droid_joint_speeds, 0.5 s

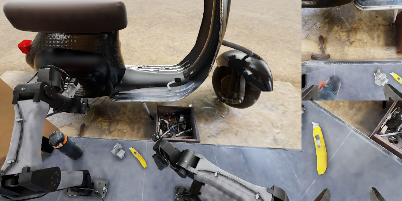R joints 57 52 37 -43 12 18, 152 -85 275, 43 32 -84, 59 -81 -1, 55. L joints 12 77 99 -85 8 10, 278 308 464, 45 -3 -89, -1 -100 3, 92. Camera -87 -55 974, 65 4 -76, 6 -100 0

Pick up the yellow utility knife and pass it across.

[0.31, 0.32, -0.15, 0.46, 0.09, 0.08, 0.41, 0.00, 0.00, 0.00, 0.00, 0.00, 0.00, 0.00]
